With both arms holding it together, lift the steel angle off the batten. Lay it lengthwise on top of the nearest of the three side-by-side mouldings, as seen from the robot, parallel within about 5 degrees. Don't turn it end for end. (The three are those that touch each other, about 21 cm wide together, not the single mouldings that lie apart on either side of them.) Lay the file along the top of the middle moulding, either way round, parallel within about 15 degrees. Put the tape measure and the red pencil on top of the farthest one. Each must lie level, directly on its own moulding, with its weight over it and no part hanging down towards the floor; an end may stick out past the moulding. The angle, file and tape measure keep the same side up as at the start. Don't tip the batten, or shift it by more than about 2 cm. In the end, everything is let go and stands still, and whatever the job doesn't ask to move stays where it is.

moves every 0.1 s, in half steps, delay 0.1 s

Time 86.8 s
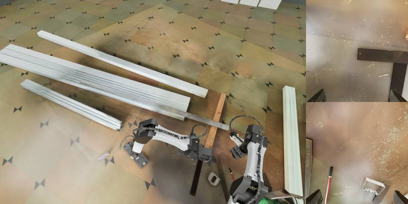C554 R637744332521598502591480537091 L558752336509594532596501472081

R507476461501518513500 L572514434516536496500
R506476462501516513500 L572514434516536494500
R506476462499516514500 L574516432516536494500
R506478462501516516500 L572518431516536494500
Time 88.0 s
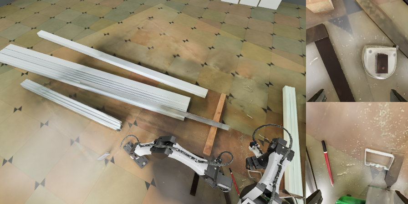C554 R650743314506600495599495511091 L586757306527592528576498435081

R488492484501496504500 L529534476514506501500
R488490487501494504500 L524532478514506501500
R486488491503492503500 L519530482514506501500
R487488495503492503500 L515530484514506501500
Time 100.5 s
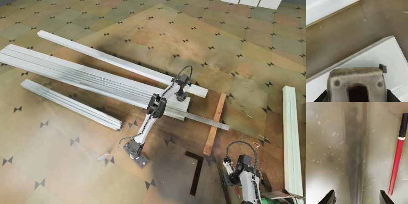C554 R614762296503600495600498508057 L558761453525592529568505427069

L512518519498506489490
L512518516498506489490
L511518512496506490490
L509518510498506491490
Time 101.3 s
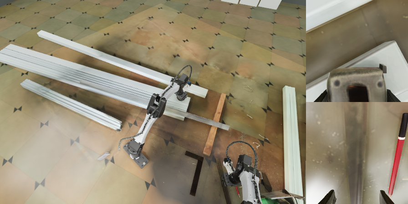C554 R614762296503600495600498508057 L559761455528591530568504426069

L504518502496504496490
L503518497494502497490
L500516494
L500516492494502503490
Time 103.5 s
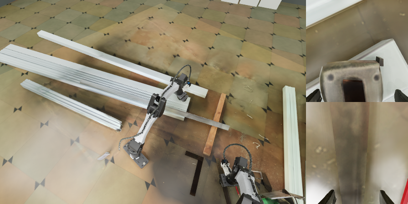C554 R614773298504600497600497509057 L559761454530592526566499425092

R492514491 L507354464516498491500
R495512494 L512364440509498495500
R495512494 L512384442507498496500
R495512494 L511398452504498499500
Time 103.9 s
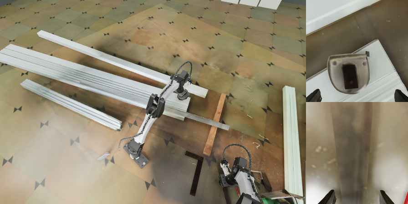C554 R614774297503600496600497509057 L560751451532591527566499425092

R495512494 L501408466503496503500
R495512494497500500460 L495420480504494502500
R495512494497500500460 L491454481501494504500
R493512493497502500461 L487486477497496508500
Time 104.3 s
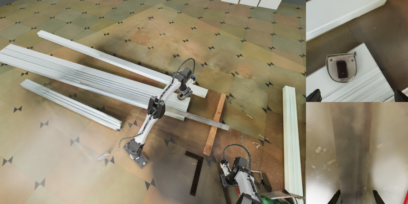C554 R614774297504600496600496509034 L562740448534590528565499424092

R493512493497502503472 L492484483500496506500
R493512493497502503472 L496476490506496503500
R493512493497502503472 L499470493507496502500
R493502493 L499470493507498502500
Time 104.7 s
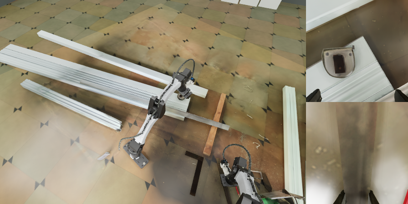C554 R614774297504600496600496509029 L561742446531592525566498425092

R493490493 L499468496507498499500
R493474493 L497466500507498496500
R493462493 L497466503507498496500
R493454493 L497470503506500495500
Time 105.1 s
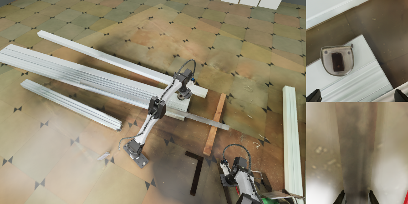C554 R614774297503600496600497509029 L561741445529592526567500425092

R496448496 L500484503
R500446503 L500496503
R504444507506500497490 L501506504
R504444510507500496490 L501508504
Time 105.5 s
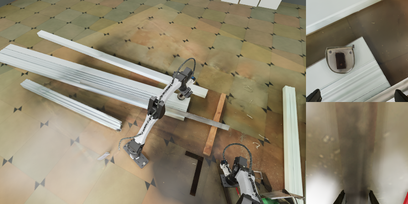C554 R613771295501600492600500509029 L561738445531591528567500426092

R504446510507500496490 L503508503
R504446510507500496490 L501508501
R505450509507500496490 L501508501
R505454509509500495490
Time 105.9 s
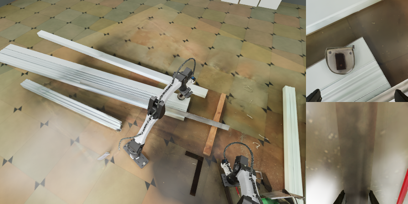C554 R613768295501600491600500509029 L561738445531591528567500426092

R504460507509500495490
R505464509509500495490
R504466510507500496490
R505466509507500496490
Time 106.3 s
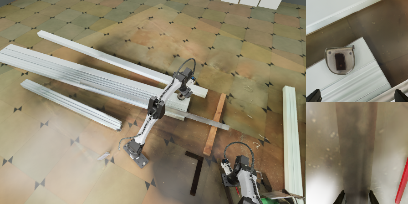C554 R613767295501600492600500509029 L561739445531591528567500426092

R505468509507500496490
R504470510509500495490
R504480507506500497490
R503492503
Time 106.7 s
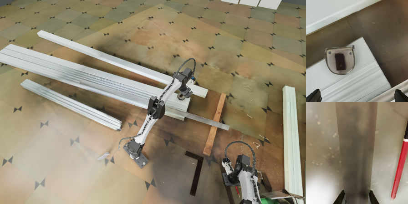C554 R613763296503600495600498509029 L561739445531591528567500426092

hold
hold
R500504500
R500504500
R500504500
R500504500
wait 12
R486490505
R471480513
R447462525
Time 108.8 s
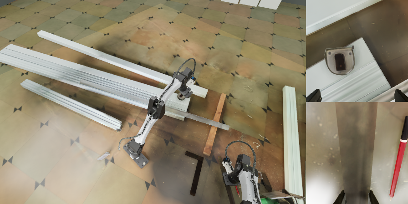C554 R613762297503600495600497509029 L561738445531591528566500425092

R432444533500498500490
R426436535500498500490
R425438528500498500490
R427444521497500500490
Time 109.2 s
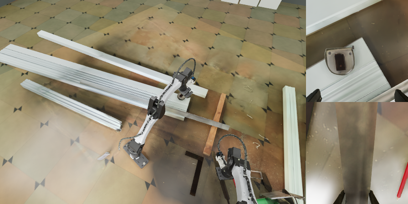C554 R602756304504600497599497514029 L561738445531591528566500425092

R426456519496500501490
R423464522496500501490
R423474525494500500490
R421488526494498500490
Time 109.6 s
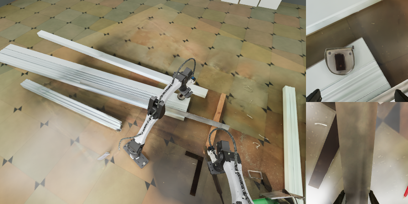C554 R590749309504600497598497518029 L561738445531591528566500425092

R421496529497498500490
R424504529497500500490
R424508532497500500490
R425508536500500500490
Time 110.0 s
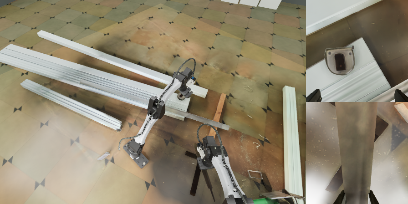C554 R576750315504600495597497523029 L561738445531591528566500425092

R423510538500498500490
R423510538501498499490
R420510541503498500490
R422510539503498500490
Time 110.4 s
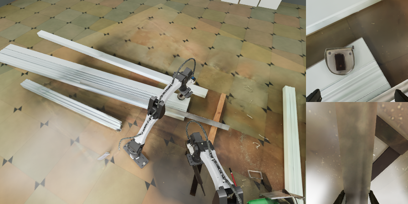C554 R564753320505600494596497527029 L561738445531591528566500425092

R423510541503498500490
R423512543503496500490
R423514541
R428526534500496500490
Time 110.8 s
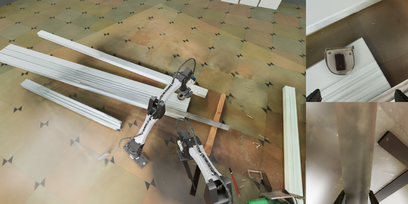C554 R551757328505600496595497530029 L561738445531591528566500425092

R432536527499496499490
R442540523
R458528519500498500490
R470526517
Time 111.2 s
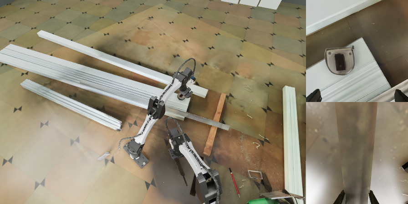C554 R540764332505600494594497534029 L561738445531591528566500425092

R477522516
R478522517
R477524516
R478520515
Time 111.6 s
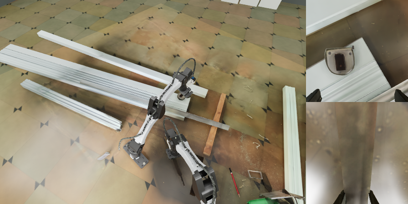C554 R537769333505600494594497534029 L561738445531591528566500425092

R485510514
R488506514
R490506512
R488510511
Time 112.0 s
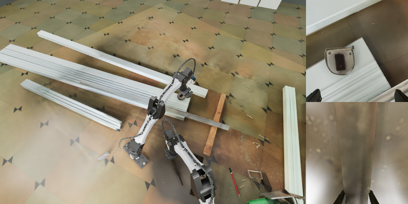C554 R536772334505600494594497534029 L561738445531591528566500425092

R487514509
R487514507
R490508504
R493506501
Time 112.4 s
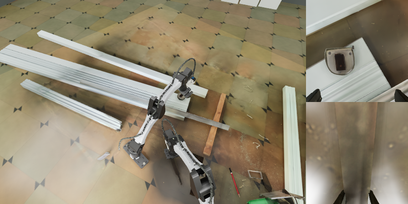C554 R535773335505600496594497534029 L561738445531591528566500425092

R494504500
R496504498
R496504498
R496504498
R497504500
hold
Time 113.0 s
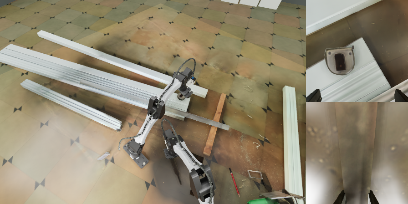C554 R534774335504600496594497533029 L561738445531591528566500425093

hold
hold
R502502496
R502502496
R502502496
R502502496
R502502496
R502502496
R502502496
R502502496
R502502496
hold
R502502496
R502502496
R502502496
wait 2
R501498499499500499514
R501496499499500499512
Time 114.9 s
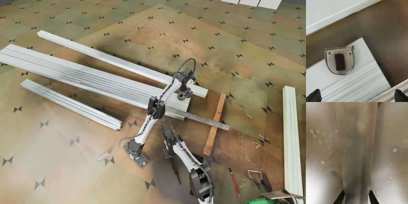C554 R534774335504600496594497533029 L561738445531591528566500425093

R500490497499500499525
R500484506503500500514
R500454511504500502508 L494504473500498500500
R498426515507500505500 L487510447501496501500
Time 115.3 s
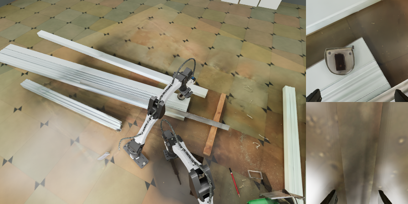C554 R534773333506600492594497534053 L561739445531591528566500425093

R516410512508502503500 L479504427501488501500
R538410500508502503500 L492466429512482495500
R557406488506502503500 L501448436517476492500
R548416496510502505500 L502454463514478492500
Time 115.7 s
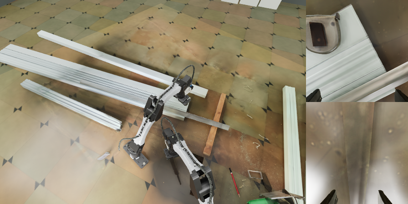C554 R535766332507599491594497534053 L557747431524595521569498428093

R554416497511504506500 L492472461510474496500
R561426490510502505500 L484486453506468500500
R571424483508504503500 L472494431501462504500
R558432493511502503500 L485480446506470500500
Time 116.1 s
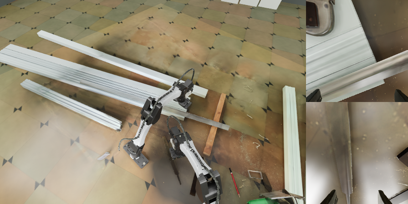C554 R543758329506599491595497532053 L555747422520595523576499435093

R560432491511504503500 L484476447507468499500
R566436486511502503500 L477482445506464500500
R576438479508504503500 L470490429503462503500
R589442478511504503496 L472492422500460503490
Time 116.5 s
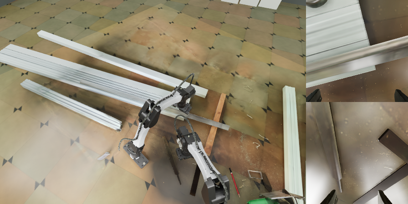C554 R553751326506599490596497529053 L553747412515596523584500446093

R592448478511504503500 L471492421500458503490
R590458477513502502500 L465494421498458504493
R587472480513502502495 L461496419498456504491
R587482480513502502495 L460498418497456506492
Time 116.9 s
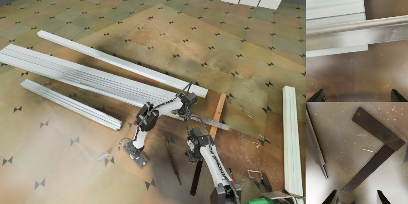C554 R567747321505599489597498525049 L552749399510597522591500460081

R587488485515502502500 L457500417497456506495
R588492490517502501500 L457500417496456504492
R587494491518502499500 L454502417496456504492
R587494491518500499500 L457502417496456504495
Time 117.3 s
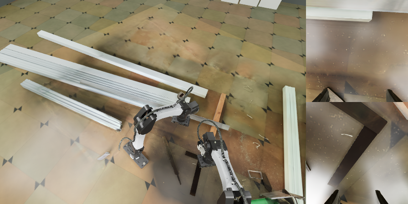C554 R580748315504599487598499521046 L549751386504598519597501476070

R588496492518500499492 L457502417496456504491
R591496493520500498492 L457504415493456504492
R591496493520500498495 L456506413493456504495
R590496491519500497500 L456506413491456502500
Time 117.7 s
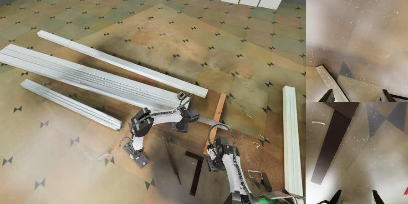C554 R594751310502599487599500517038 L545753373500599515600502493060

R591496493519500497500 L456506410490456501500
R591498490517498495500 L456508410490456501500
R592500488517498495500 L457510412490456501500
R594504487517498492500 L458514413490456501500
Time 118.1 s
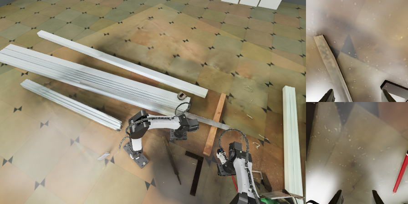C554 R605754306500599487599501513038 L542755361498599511600501508060

R590504488517498492500 L461516419489458500500
R568498497516498491500 L467512443492466500500
R558504501514496492500 L475514455496472498500
R551510502512496492500 L479516462497478497500
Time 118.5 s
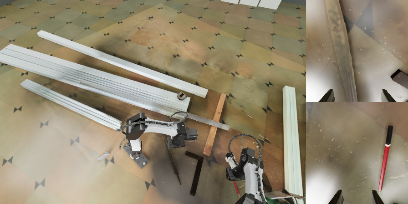C554 R618757301500599490599501510038 L537758347496600504597503525060

R550516501510496493500 L476520462499484499500
R548516499510498493500 L479518468499486499500
R542516502509498495500 L483512475499488499500
R538514503509498495500 L484510480500490497500
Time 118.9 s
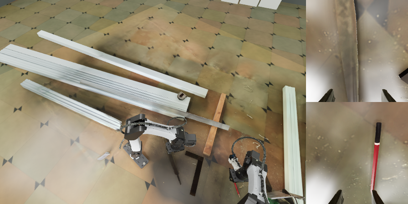C554 R623759300500600492599501511038 L536762341496600503595503531060

R535510506507498493500 L481508482501492499500
R534510504507498493500 L479508484500494500500
R531508504507500493500 L482506487500494500500
R530510503507500493500 L482506489
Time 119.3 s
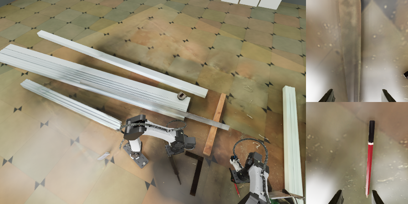C554 R625761299501600492599500512038 L536764339496600502594503533060

R530510503506500495500 L479506489
R525506504506500495500 L479504492
R521502505506500495500 L480502496
R520498506507500493500 L483498499
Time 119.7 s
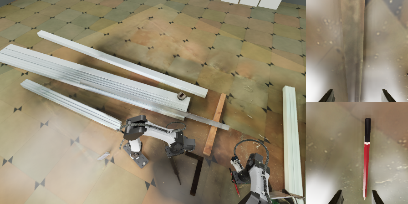C554 R627763299500600492599500512038 L535765337496600502594503534060

R520498506507500493500 L483498499
R518498505507500493500 L480498499
R515496505506500495500 L480498499
R510494505504500496500 L483498499
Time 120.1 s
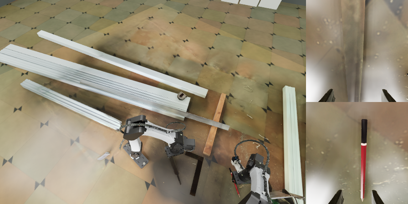C554 R628763299502600493599499512038 L535765337497600502594502534060

R507492505 L487498501
R503494503 L490500501
R501494501 L491502502
R501494501 L493500501
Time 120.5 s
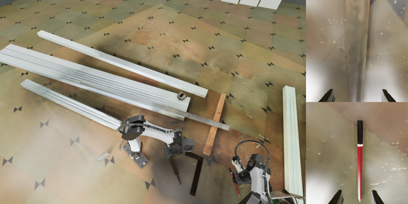C554 R629763299503600494599498512038 L534765337497600502594502535060

R501494501 L494500503
R501494501 L496500501
R500494500
R500494500
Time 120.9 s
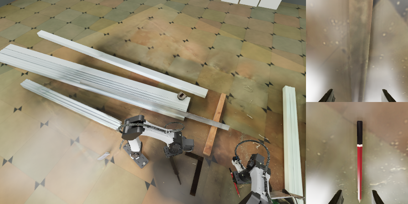C554 R629763299503600494599498512038 L533765337496600502594503535060

R500496500
hold
hold
hold
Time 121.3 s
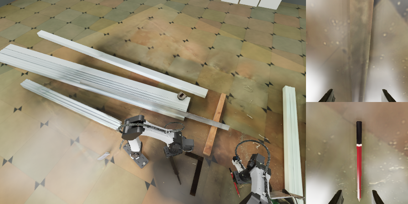C554 R629763299503600495599497512038 L533765337496600502594503535060

R503518500500498500500 L503520500
R504536502500494500500 L504538502501504499500
R504552502499492501500 L508552500
R503562500499492501500 L517558501502504496500
R504562502497494503500 L523554498500504494500
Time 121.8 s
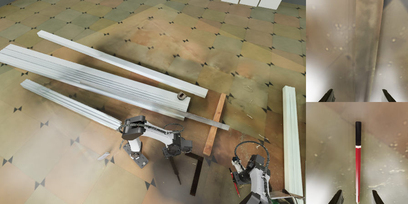C554 R630765299504600496599496514038 L531769337494600502594505535060

R501560501 L523546498500504494500
R501550501 L524534500499504493500
R500542500 L521528499500504494500
R499536499 L518522499500504494500
